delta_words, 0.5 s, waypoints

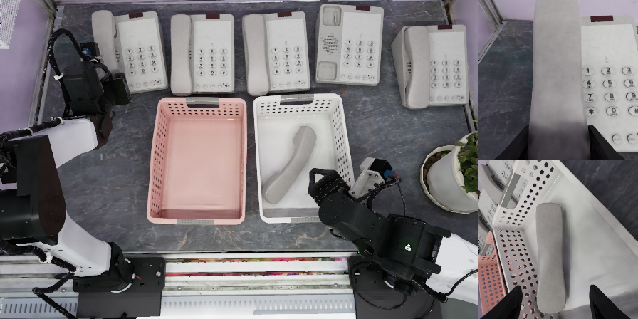R 165 695 169, -25 67 70, 62 67 -42, 66. L -330 729 444, -13 56 82, 99 2 14, 55. Camera 796, -1 95 30, 100 1 0

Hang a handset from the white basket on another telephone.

R tipaway 0 open 1 L left 7 down 10 away 8 tipaway 2 close 41
